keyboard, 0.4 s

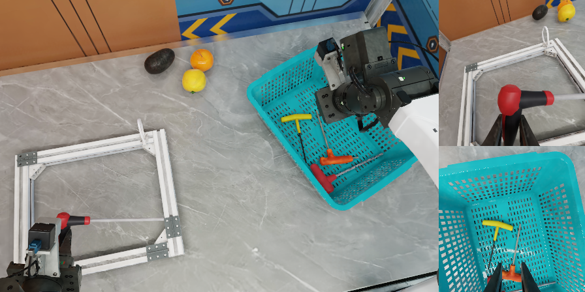R 235 613 330, -5 90 43, 93 -11 35, 20. L -279 608 51, -7 54 84, 98 21 -5, 20. Camera 774, 1 94 35, 100 -1 0

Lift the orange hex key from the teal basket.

R> d19 f34 w19 k10 e6 l1 L> a36 f17 s29 k8 q6 l6 x20
